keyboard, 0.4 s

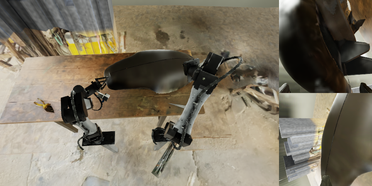R 234 601 470, -22 56 80, 27 82 -50, 0. L -214 800 506, 79 -6 61, -19 92 34, 92. Camera 989, 0 89 46, 100 0 0

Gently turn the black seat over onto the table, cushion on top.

L> a19 s12 q5
